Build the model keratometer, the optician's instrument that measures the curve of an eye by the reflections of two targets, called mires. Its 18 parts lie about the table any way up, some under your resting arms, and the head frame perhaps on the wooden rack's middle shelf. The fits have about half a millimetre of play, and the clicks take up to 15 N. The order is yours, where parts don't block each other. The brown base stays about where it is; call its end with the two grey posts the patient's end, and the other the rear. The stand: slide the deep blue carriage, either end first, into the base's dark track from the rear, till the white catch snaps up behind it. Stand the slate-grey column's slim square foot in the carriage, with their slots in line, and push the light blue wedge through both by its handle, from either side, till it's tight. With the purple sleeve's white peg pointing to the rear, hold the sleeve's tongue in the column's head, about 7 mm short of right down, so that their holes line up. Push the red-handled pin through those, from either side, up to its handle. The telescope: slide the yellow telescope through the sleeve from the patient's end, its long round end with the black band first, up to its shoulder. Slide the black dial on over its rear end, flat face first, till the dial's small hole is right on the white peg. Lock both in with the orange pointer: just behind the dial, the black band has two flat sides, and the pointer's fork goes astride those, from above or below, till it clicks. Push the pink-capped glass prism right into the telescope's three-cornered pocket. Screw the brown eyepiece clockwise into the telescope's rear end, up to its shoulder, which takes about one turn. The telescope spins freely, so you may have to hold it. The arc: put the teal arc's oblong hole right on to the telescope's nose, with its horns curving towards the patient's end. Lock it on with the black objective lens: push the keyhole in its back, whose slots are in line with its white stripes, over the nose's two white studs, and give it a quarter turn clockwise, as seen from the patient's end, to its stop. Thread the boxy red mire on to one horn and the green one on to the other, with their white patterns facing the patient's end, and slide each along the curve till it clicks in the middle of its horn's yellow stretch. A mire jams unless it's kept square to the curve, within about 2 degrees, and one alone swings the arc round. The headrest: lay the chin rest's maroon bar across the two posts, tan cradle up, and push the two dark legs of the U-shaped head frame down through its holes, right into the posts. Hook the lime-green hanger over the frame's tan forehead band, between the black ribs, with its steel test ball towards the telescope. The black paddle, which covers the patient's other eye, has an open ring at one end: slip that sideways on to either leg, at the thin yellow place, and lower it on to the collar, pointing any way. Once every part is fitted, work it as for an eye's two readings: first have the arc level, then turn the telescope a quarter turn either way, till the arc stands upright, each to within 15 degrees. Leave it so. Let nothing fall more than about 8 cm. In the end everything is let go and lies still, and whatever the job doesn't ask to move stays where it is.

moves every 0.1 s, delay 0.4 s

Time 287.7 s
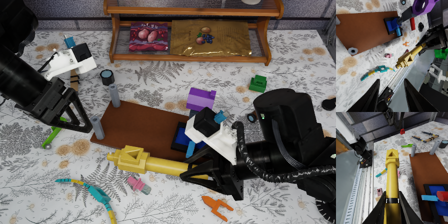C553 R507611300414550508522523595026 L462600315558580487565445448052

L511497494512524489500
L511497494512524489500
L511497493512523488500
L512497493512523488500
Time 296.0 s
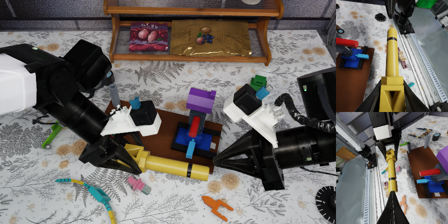C553 R520601299414551506528537589000 L488613303568567470477480405038

R503483495477506500500 L475488526510504506490
R503481497478506500500 L475489526510504506490
R503480500478507500500 L474492529510504505490
R504480503477508499500 L473496530510504505490
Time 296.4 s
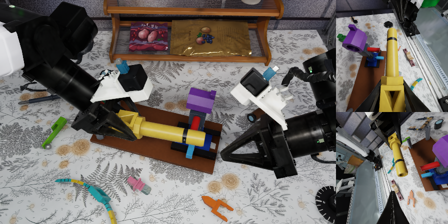C553 R522595299414552499534557575000 L486601316571568479476496403038

R503481503478508499500 L473499530510503505490
R503480506478508498500 L476508533509503504490
R504479508478509497500 L479515535508502503490
R504480510479509497500 L482520534506502503490
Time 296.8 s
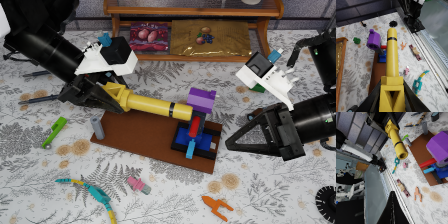C553 R524589302415552497539568562000 L480594326571569486473508404038

R505481514480511495500 L492530529504501501490
R506482517479512493500 L503536525503501500490
R506486516481511492500 L508534519502500499490
R507489522482512490500 L517528509
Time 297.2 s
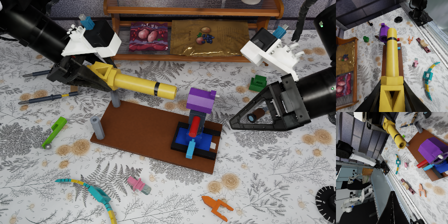C553 R524581307415553496546576546000 L474594338571570492472517406038

R509492525481514488500 L526519500
R508495523484512489500 L527511496
R509500527485513488500 L517507497
R509505526486513487500 L505504501499497500490
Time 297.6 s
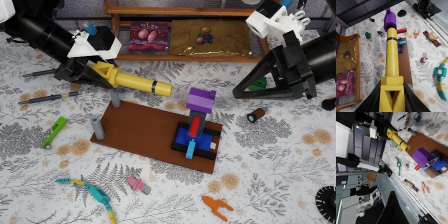C553 R525574314417555498552579532000 L473600344571570494471521407038

R509505528487513487500 L498504502499496501490
R508509525489512488500 L497504501499497501490
R507511519490511489500 L497504500499497501490
R506512515491509491500 L497504500
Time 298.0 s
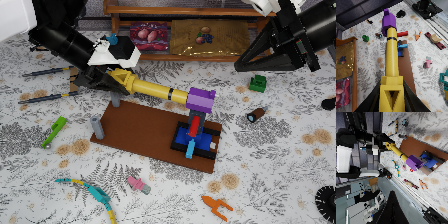C553 R526570323422562501561577517000 L481604343571569492469521407038

R505512513493507492500 L497503499
R503511511494505493500 L497500500
R503510509494504494500 L498498501
R502509507495504494500 L498497501
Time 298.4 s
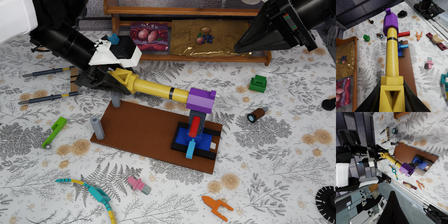C553 R528570334429570505570571503000 L481605344572569492470521407038

R502509506495504494500 L499498500
R502509506495503494500
R502509506495503495500
R501509503496502496500
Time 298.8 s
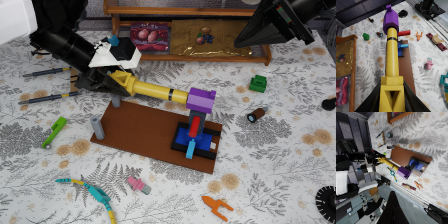C553 R528571338432573507573568497000 L481606344572569493472520406038

R501509499496501497500 L499502500
R500507498496500497500
R500507497496500497500
R500507498497500498500
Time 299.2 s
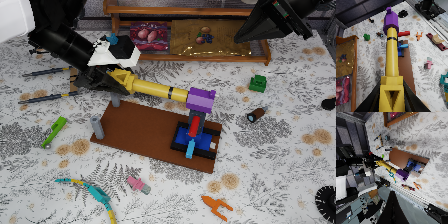C553 R529571341435575508575566494000 L481605344572569494472521406038

R500506498497500498500
R500505498
R500505499
R500503499
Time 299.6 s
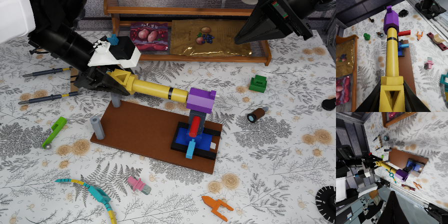C553 R529572341436576508576565492000 L481605344571570494472521406038

hold
hold
R499509513498503497500
R498516525497506493500
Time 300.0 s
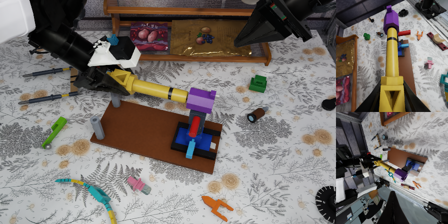C553 R529573341437577507577563491000 L481605344571570494472521406038

R497523537496509490500
R498516529498508492500
R498518524498508492500
R497520522498508492500
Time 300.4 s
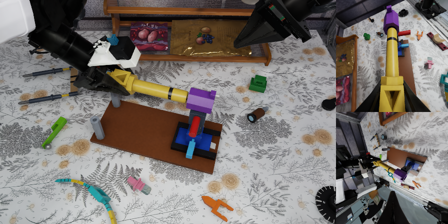C553 R529574341437578506577563490000 L481605344571570494472521406038

R494526527498508491500
R495522524498506493500
R494526520497505493500
R493527517497505493500
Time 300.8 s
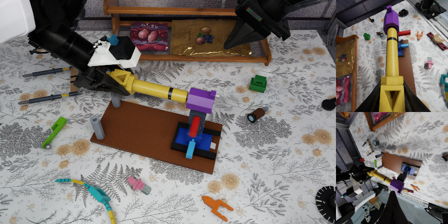C553 R528583351446584505582554480000 L481605344571570494472521406038

R490532515496504493500
R491525513498503495500
R491528511497503495500
R491529508497502495500
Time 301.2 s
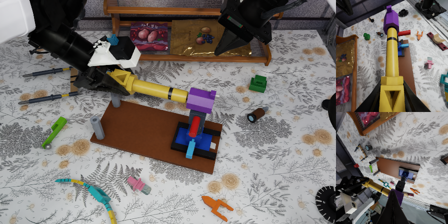C553 R525592356454589501585545473000 L481605344571570494472521406038

R489537505494502494500
R491533503495501495500
R492536499493500495500
R493536496493500496500
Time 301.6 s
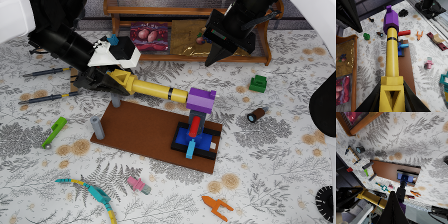C553 R522602358459591497587538469000 L481605344571570494472520406038

R491540494492500496500
R493533495494500496500
R492533492494499496500
R492533489494498497500
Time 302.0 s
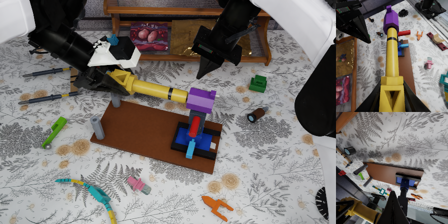C553 R518613358464593490589531467000 L481605344571570494472520406038

R493538485492497497500
R494541487493497497500
R495539490495498498500
R497533494497499500500
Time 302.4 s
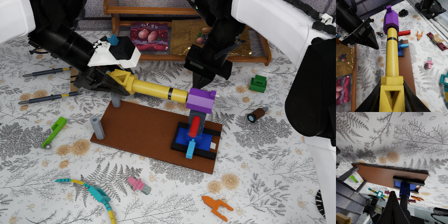C553 R516623355468593482591525466000 L481605344571570494472520406038

R498519499
R498514503
R497513504
R498514501
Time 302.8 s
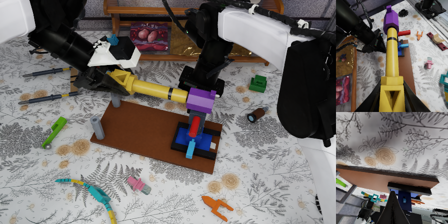C553 R514634350472592474592519467000 L481605344571570494472520406038

R499514499
R501513498499500500500
R501512498
R502512499499500499500
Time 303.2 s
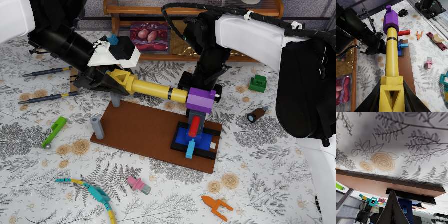C553 R514639350471592474592520467000 L481605344571570494472520406038

R503512499499500498500
R504515499498500497500
R505517498498500497500
R504517498498500497500
